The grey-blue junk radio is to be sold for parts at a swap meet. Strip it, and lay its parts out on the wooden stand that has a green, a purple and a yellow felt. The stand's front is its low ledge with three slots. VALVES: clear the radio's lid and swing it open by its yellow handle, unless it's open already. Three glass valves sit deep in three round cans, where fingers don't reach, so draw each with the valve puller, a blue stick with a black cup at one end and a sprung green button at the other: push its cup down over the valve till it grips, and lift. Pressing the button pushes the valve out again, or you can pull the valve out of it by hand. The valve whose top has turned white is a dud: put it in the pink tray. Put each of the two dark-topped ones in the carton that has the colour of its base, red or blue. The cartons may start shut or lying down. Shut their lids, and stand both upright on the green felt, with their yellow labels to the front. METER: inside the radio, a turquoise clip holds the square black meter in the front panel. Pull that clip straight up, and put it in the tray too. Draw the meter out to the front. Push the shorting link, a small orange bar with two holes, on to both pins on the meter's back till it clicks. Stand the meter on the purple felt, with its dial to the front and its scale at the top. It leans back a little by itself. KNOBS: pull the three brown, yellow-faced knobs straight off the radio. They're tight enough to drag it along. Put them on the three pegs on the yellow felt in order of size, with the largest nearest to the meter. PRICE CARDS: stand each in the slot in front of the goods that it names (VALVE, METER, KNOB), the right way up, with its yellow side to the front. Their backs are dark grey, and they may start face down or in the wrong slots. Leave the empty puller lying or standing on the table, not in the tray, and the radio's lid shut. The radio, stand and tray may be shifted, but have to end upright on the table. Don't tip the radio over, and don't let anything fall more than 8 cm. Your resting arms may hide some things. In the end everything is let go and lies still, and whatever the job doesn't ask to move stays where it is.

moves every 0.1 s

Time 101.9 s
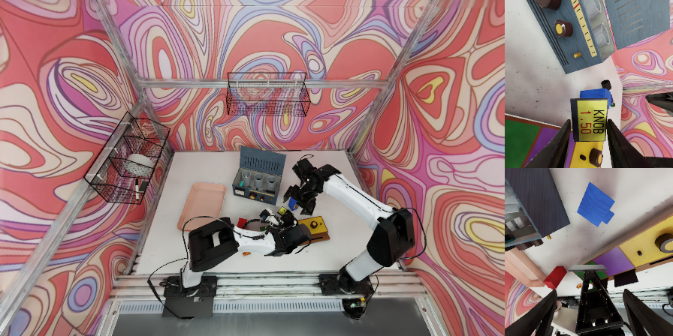C550 R542686351470596502581526447081 L536699351517547587549419533042

R500497500
R500497500
R500497500
R500497500
R500498500
hold
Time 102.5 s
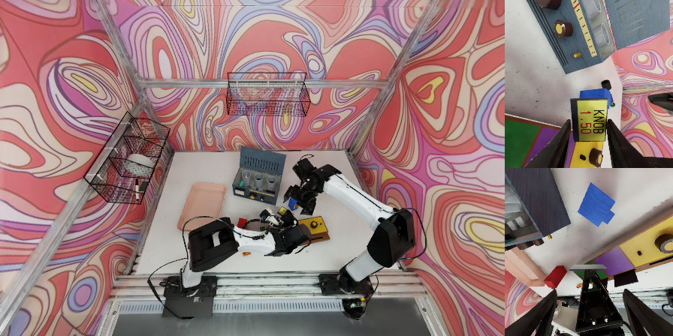C550 R542686351470595502581526447081 L536699351517547587549419533042

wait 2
R495507503501501501500
R491514506502501501500
R489521505
R490526503
R491529500499502499500
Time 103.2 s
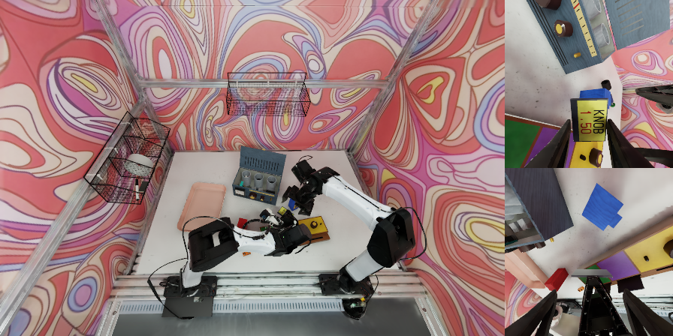C550 R540689353469595505580529448081 L536699351517547587549419533042

R491529500
R493530499497502498500
R493530498496501498500
R495525499496501498500
